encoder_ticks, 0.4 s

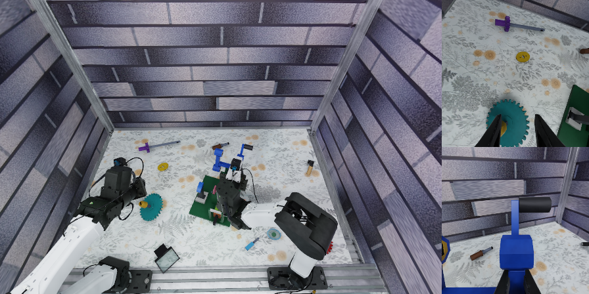R joints 52 98 41 53 70 4, 355 -114 212, 95 -32 -2, -32 -95 -2, 14. L joints -14 54 45 -36 -11 -27, 285 266 197, 72 2 -69, 20 -96 19, 39. Camera -115 -36 903, 63 -1 -78, -2 -100 0
2635,3161,2518,2654,2843,2099,14,1883,2662,2563,1637,1918,1739,39

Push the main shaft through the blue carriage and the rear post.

2633,3177,2508,2674,2835,2098,0,1883,2662,2563,1637,1918,1739,38
